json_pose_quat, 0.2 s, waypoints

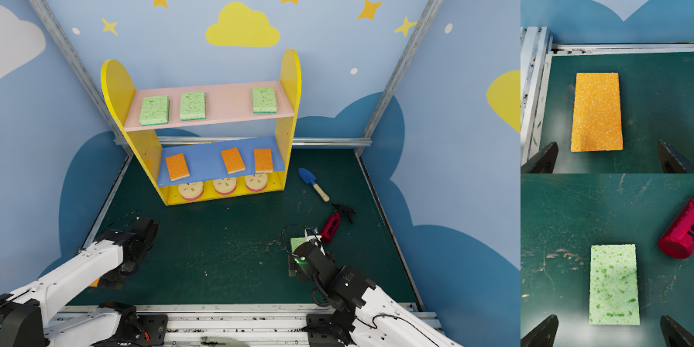R 180 -218 85, 59 5 -81, 5 -100 -3, 92. L 160 395 77, 6 70 -72, 100 -3 5, 92. Camera -51 -55 800, 63 -2 -78, -1 -100 2
{"right": {"position": [0.180, -0.218, 0.085], "rotation": [0.020, -0.951, -0.021, -0.309], "gripper": 0.092}, "left": {"position": [0.160, 0.395, 0.077], "rotation": [0.244, -0.658, -0.652, -0.288], "gripper": 0.092}}

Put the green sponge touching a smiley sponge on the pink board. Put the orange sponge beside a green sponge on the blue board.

{"right": {"position": [0.177, -0.223, 0.075], "rotation": [0.005, -0.954, -0.025, -0.300]}, "left": {"position": [0.148, 0.399, 0.077], "rotation": [0.267, -0.662, -0.643, -0.277]}}
